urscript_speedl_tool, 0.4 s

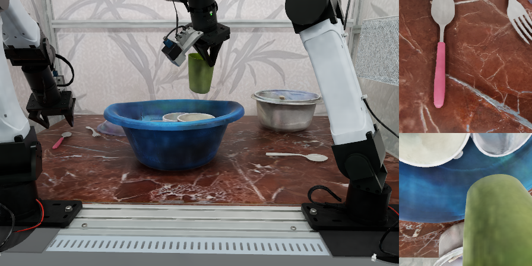R 27 48 728, 16 88 45, -60 -28 75, 5. L -396 220 775, -6 86 50, 99 -2 16, 61. Camera 303, 0 31 95, 100 0 0

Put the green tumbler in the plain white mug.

speedl(in_tool([0.094, 0.066, 0.040, -0.02, 0.03, -0.27]), a=5) # right
rq_move(255) # right
speedl(in_tool([-0.005, -0.027, 0.024, 0.00, 0.09, 0.03]), a=5) # left
rq_move(86) # left
